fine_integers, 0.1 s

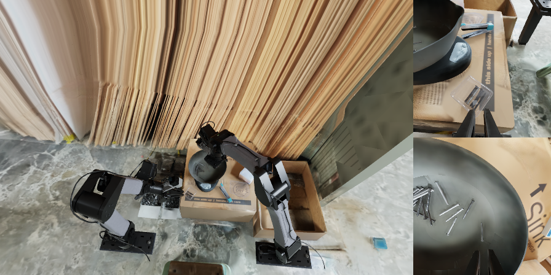R 362 -25 269, 21 0 -98, 79 -60 16, 11. L 210 124 226, 6 -86 -50, -99 -9 5, 12. Camera -147 -9 1189, 57 4 -82, 8 -100 1
36195,-2474,26940,27153,13643,2856,1066,20977,12429,22612,16805,-14825,9148,1188

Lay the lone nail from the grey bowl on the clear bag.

36628,-2426,25807,27385,13947,3002,1130,21849,12010,22656,16578,-14950,9654,1177
